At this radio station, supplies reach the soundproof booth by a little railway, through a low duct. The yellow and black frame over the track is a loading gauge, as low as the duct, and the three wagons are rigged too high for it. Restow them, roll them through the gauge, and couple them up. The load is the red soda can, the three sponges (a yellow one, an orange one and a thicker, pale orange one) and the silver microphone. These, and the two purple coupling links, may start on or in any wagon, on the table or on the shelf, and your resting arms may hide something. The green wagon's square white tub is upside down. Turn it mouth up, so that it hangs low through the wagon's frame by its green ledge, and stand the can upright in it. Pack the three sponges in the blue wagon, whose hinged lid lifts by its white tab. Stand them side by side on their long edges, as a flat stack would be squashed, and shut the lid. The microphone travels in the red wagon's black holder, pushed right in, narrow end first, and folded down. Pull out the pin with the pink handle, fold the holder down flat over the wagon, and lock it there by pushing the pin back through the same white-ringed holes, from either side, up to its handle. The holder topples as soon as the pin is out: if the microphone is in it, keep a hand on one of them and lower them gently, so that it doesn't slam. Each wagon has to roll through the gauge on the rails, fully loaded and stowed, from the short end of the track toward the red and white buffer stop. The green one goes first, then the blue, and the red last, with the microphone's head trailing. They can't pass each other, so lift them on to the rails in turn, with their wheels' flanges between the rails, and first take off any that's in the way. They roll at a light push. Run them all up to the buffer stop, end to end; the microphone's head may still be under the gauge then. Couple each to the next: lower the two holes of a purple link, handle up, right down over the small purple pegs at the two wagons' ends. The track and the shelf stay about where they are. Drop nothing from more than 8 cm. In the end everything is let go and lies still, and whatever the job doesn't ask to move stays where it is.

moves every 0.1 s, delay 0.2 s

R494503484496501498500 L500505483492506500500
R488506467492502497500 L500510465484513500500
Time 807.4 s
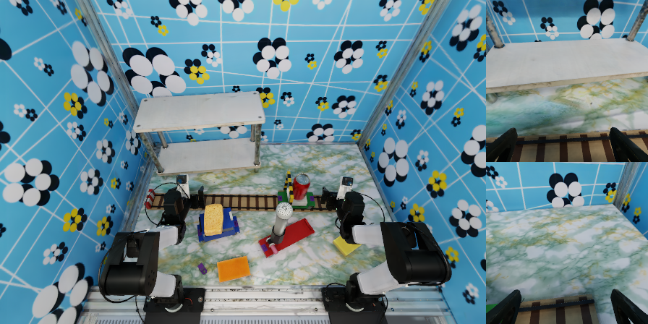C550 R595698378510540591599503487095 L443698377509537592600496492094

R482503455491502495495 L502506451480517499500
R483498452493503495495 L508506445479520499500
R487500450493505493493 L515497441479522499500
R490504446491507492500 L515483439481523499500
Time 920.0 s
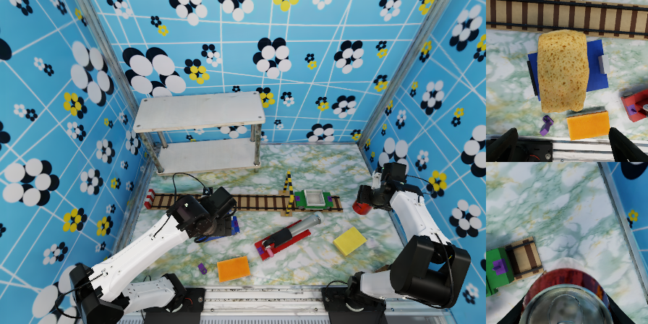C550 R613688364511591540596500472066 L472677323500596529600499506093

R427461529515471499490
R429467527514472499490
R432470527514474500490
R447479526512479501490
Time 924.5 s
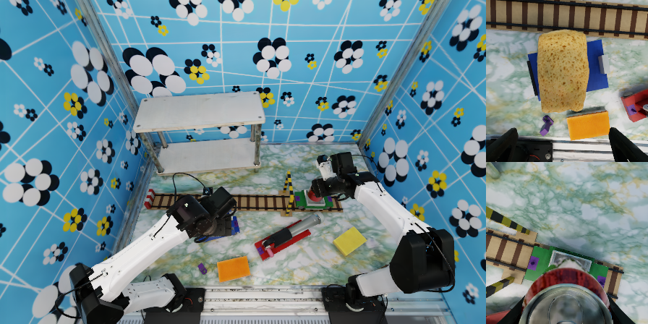C550 R573685373488588546597501524066 L472677323500596529600499506093

R500503501499501500490
R499506503498501500490
R499506502
R499506502
R500505502
R500505502
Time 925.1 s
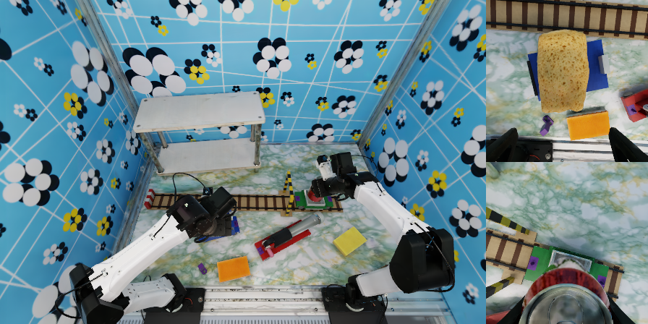C550 R573686373488588546597501524066 L472677323500596529600499506093

R500505502
R500505502
R500504502
R500501502
R500499502
R500498502
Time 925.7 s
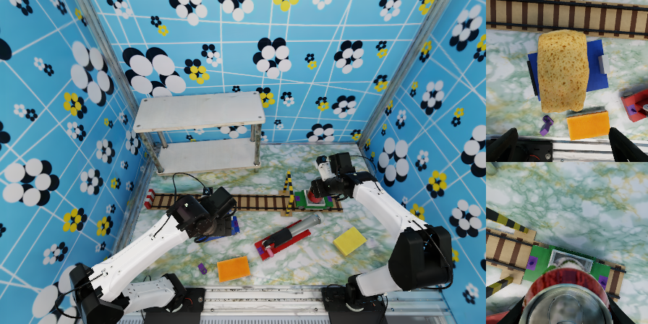C550 R573687374488589544597501524066 L472677323500596529600499506093

R500498502
R500498502
R500498502
R500497502
R500497502
R500497502
R500497502
R500497502
R500498501
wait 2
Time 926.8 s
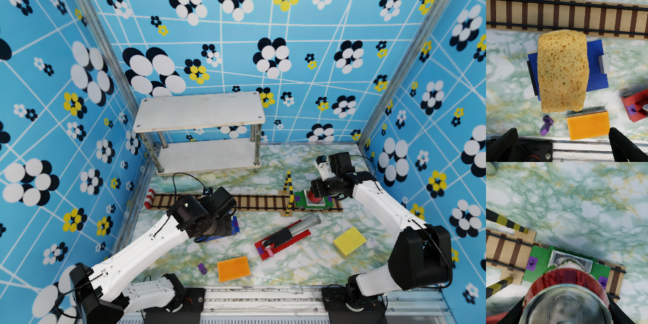C550 R573687374488589544597501524066 L472677323500596529600499506093

hold
R500502500
R500504500499500500490
R500506500
R500508500497500500490
R500507500
R500505499
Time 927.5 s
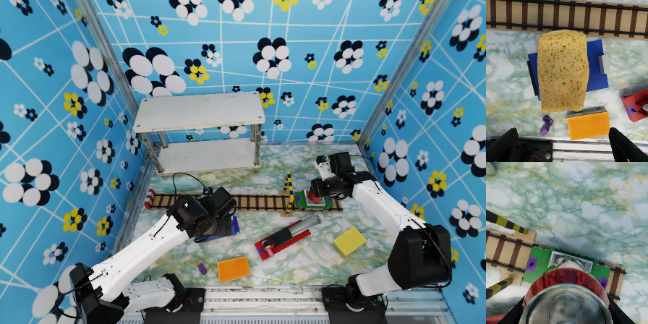C550 R573688374488589544597501524066 L472677323500596529600499506093

R500503499
R500503498
R500503498
R500503498
R501503498
R500503498
R500503498
R500502498
R501502498
R501502498
R500502498
R500502498
R500502498
R500502498
R500502498
R501502498
R501502499
R500502498
R500502498
R500502498
R500502499
hold
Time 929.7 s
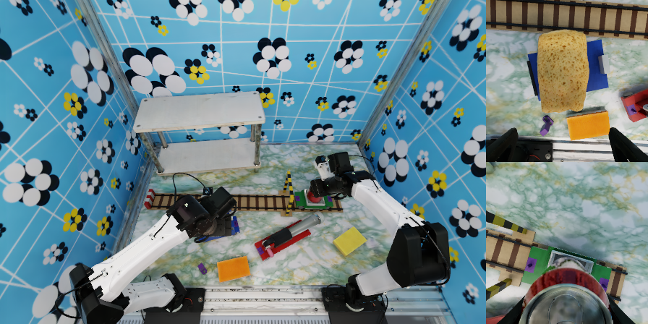C550 R573689374489590543597501523066 L472677323500596529600499506093

R500498501
R500500502502499500490
R499502503503499501490
R499504504504499501490
R498506504504499501490
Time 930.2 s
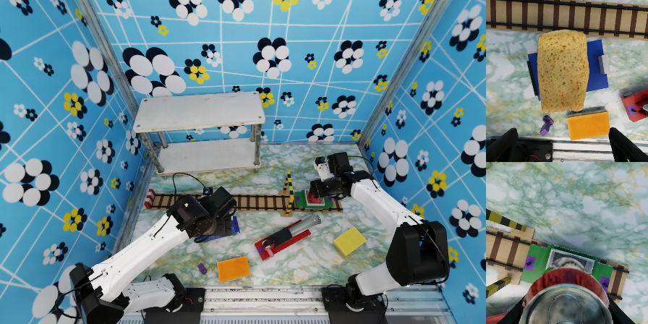C550 R573690374489590541597501523066 L472677323500596529600499506093

R498506504504499501490
R498505505504499502490
R498503505504499502490
R498504504504499502490
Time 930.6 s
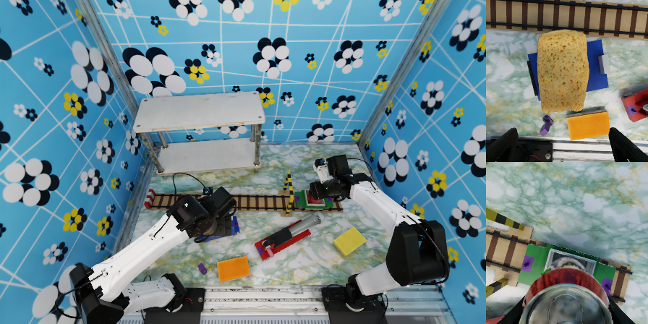C550 R573693374489590542597501523066 L472677323500596529600499506093

R499505504504499501490
R499506504504499501490
R499503504503499501490
R499504504503499501490
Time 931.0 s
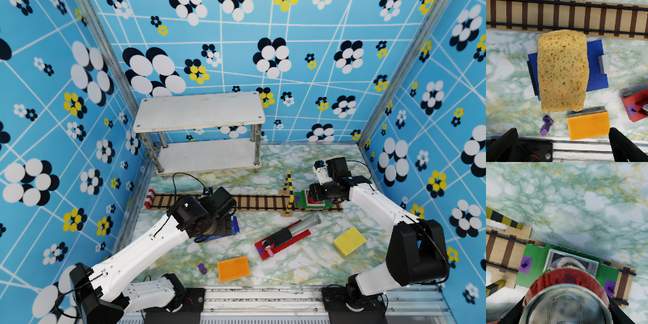C550 R573695374489590542597501524066 L472677323500596529600499506093

R499505503
R499508502502499501490
R499506502
R499503503
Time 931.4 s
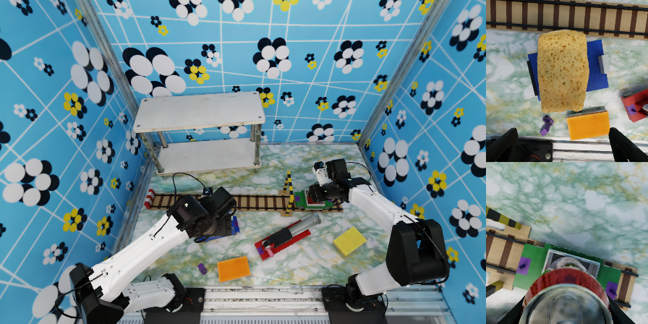C550 R573697373488590543597501524066 L472677323500596529600499506093

R499502503
R499502503
R499502503
R499502503
R499502502
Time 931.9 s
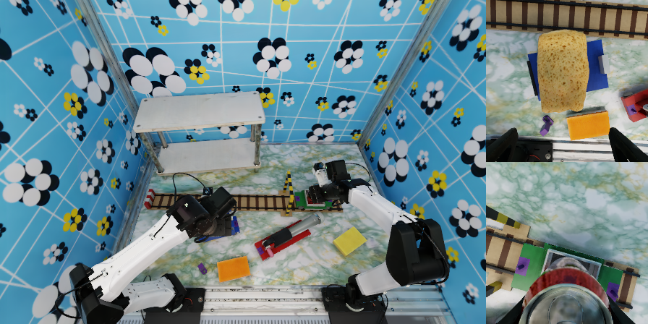C550 R573697373488589543597501524066 L472677323500596529600499506093

hold
hold
hold
hold
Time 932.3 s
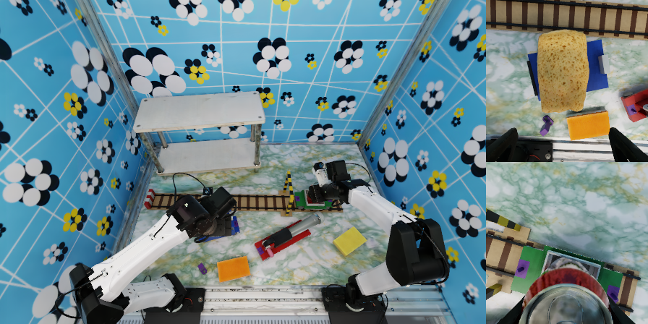C550 R573697374487589544597502524066 L472677323500596529600499506093

hold
hold
R501501499499500500518
R501501499499500500518
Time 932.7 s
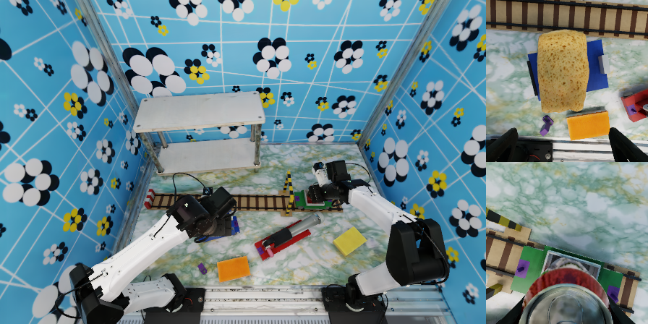C550 R573697374487589545597502524066 L472677323500596529600499506093

R502505493496500499513
R502510484491500498500
R503500473489499499500
R504489464488498499500
